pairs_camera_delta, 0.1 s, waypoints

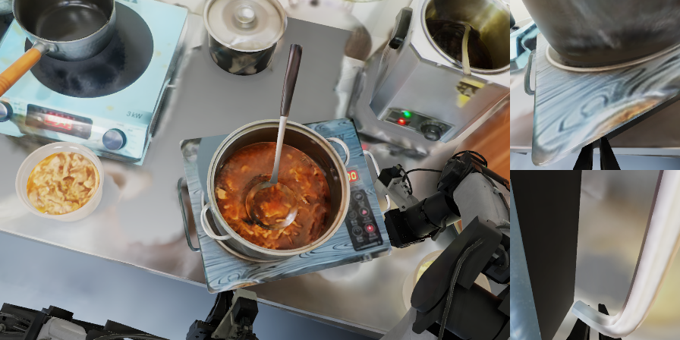R 258 133 907, -39 43 81, 87 -12 48, 9. L -53 220 816, 4 -72 69, 91 32 28, 8. Camera 872, 13 -39 -91

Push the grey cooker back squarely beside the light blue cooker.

R: position x=+13 y=-4 z=-1 rotation rx=+0.5 ry=+1.0 rz=+0.1 grip=+1 | L: position x=+14 y=+7 z=+0 rotation rx=-1.1 ry=+2.4 rz=-1.1 grip=+1
